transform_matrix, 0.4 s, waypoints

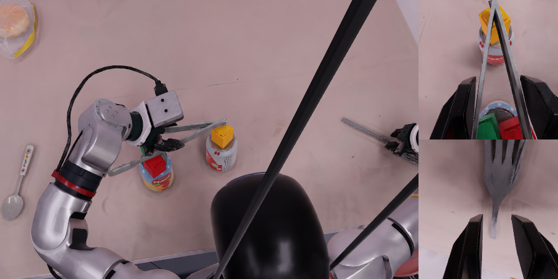R 294 -402 27, 48 16 -86, -66 71 -23, 26. L 326 68 165, 14 -67 -73, -99 -13 -7, 41. Camera -105 94 906, 48 -10 -87, -20 -98 0
right matrix: -0.580 -0.661 0.477 0.294 -0.682 0.714 0.161 -0.402 -0.447 -0.231 -0.864 0.027; gripper: 0.026
left matrix: 0.046 -0.989 0.141 0.326 -0.730 -0.130 -0.671 0.068 0.681 -0.072 -0.728 0.165; gripper: 0.041

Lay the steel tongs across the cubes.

right matrix: -0.574 -0.654 0.493 0.302 -0.680 0.716 0.158 -0.398 -0.457 -0.244 -0.855 0.019
left matrix: 0.046 -0.989 0.140 0.326 -0.734 -0.128 -0.667 0.068 0.678 -0.072 -0.732 0.155; gripper: 0.015
